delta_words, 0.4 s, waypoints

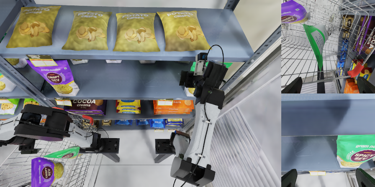R 254 569 421, 0 59 81, 100 2 -2, 92. L -494 800 165, 5 99 14, -4 -14 99, 85. Camera 861, 2 87 49, 100 -2 0

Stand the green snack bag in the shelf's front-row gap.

R right 0 L right 30 down 108 near 41 tipaway 1 ccw 10 tipright 10 close 1
